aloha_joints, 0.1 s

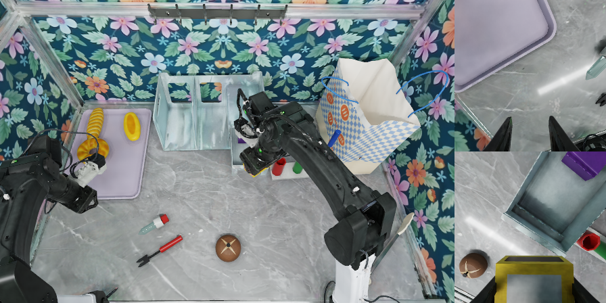R joints 28 116 118 -81 -3 -7, 372 -97 180, 13 12 -98, 59 -81 -2, 64. L joints 17 85 72 -68 9 43, 277 368 142, 15 -7 -99, -47 -88 -1, 39. Camera -5 -2 853, 53 -1 -85, 0 -100 1
[0.291, 1.479, 1.254, -1.183, 0.152, 0.757, 0.42, 0.491, 2.029, 2.058, -1.409, -0.046, -0.123, 0.69]

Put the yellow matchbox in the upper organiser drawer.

[0.291, 1.479, 1.254, -1.183, 0.152, 0.757, 0.43, 0.437, 2.066, 2.047, -1.216, -0.225, -0.565, 0.57]
